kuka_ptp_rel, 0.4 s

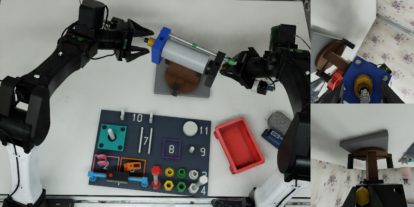R joints -6 107 78 -46 -42 115, 404 -235 123, 28 65 -71, -91 41 1, 17. L joints -18 127 94 -6 55 -85, 475 -1 154, 18 -92 -35, 51 -22 83, 54. Camera -23 -23 990, 34 0 -94, 1 -100 1

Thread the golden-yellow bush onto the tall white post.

R: GRIP(0.0)
L: PTP_REL {A1 -0.01, A2 -0.12, A3 -0.18, A4 0.14, A5 -0.23, A6 0.02}
L: GRIP(13.4)
